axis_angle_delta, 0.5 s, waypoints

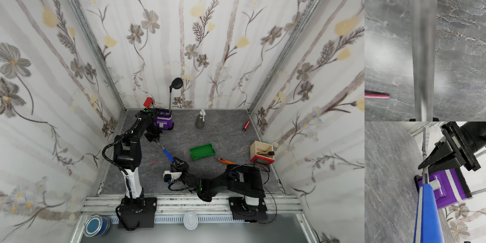R 197 110 134, 79 60 -13, 38 -31 87, 55. L 357 229 112, -5 -17 -98, 59 -80 11, 11. Camera -112 73 897, 63 -2 -78, -1 -100 1

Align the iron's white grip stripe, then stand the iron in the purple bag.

right position: 0.0 0.0 0.0; gripper: 0.0
left position: 0.0 0.0 0.0; gripper: 0.0
